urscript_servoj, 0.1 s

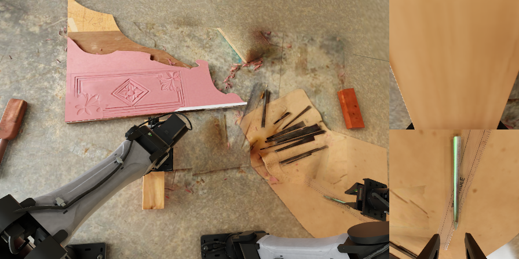R joints -73 117 92 -65 0 37, 115 -598 67, 0 1 -100, -94 35 0, 32. L joints -43 107 71 -52 1 -43, 247 2 41, 2 -1 -100, 0 -100 1, 61. Camera 152 -24 712, 28 -14 -95, -4 -99 14
servoj([-1.2806, 2.0407, 1.6017, -1.1288, 0.0076, 0.6505]) # right
rq_move(167) # right
servoj([-0.7543, 1.8640, 1.2403, -0.9130, 0.0114, -0.7524]) # left
rq_move(86) # left

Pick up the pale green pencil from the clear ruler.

rq_move(168) # right
servoj([-0.7572, 1.9191, 1.2168, -0.8649, 0.0062, -0.7560]) # left
rq_move(118) # left
